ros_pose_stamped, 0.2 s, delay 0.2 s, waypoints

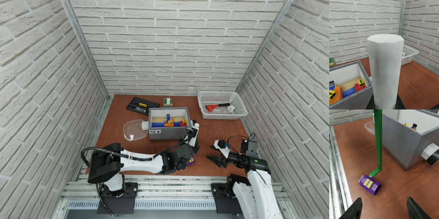R 157 -196 162, 45 77 -46, 86 -51 0, 64. L 215 -92 268, 87 -48 -7, -48 -88 1, 20. Camera -140 71 865, 65 -1 -76, 0 -100 2
right_pose: {position: {x: 0.1566, y: -0.1956, z: 0.1625}, orientation: {x: -0.741, y: -0.425, z: -0.452, w: 0.258}}
right_gripper: {position: 0.0641}
left_pose: {position: {x: 0.2147, y: -0.0917, z: 0.2678}, orientation: {x: 0.709, y: -0.178, z: 0.660, w: 0.173}}
left_gripper: {position: 0.0201}

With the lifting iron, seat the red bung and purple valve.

right_pose: {position: {x: 0.1566, y: -0.1958, z: 0.1621}, orientation: {x: -0.740, y: -0.425, z: -0.451, w: 0.261}}
right_gripper: {position: 0.0644}
left_pose: {position: {x: 0.2194, y: -0.0896, z: 0.2800}, orientation: {x: 0.711, y: -0.169, z: 0.660, w: 0.173}}
left_gripper: {position: 0.0070}
